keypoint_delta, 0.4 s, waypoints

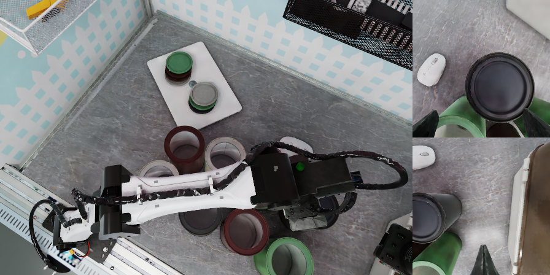R 361 542 0, 16 95 28, 86 0 -51, 0. L 229 588 102, 51 86 8, 14 1 -99, 99. Camera 762, 1 93 37, 100 -2 0

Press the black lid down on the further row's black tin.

R439516566475506487479506497 L437482586527494532473494527
